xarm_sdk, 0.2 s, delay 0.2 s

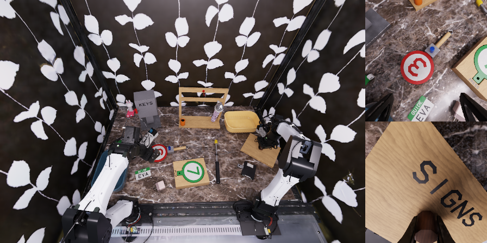R 338 -433 66, 9 -3 -100, 11 -99 4, 25. L 267 224 170, 47 -33 -82, -57 -82 0, 94. Camera -131 74 873, 64 -2 -77, -1 -100 1
right.set_servo_cartesian([338.2, -433.1, 66.1, 177.8, -5.1, 6.4])
right.set_gripper_position(223)
left.set_servo_cartesian([267.1, 223.5, 170.3, 180.0, -35.1, -35.0])
left.set_gripper_position(850)

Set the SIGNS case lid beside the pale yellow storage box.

right.set_servo_cartesian([340.7, -431.6, 35.3, 179.4, -5.3, 6.7])
right.set_gripper_position(112)
left.set_servo_cartesian([267.1, 223.5, 170.5, 180.0, -35.1, -35.0])
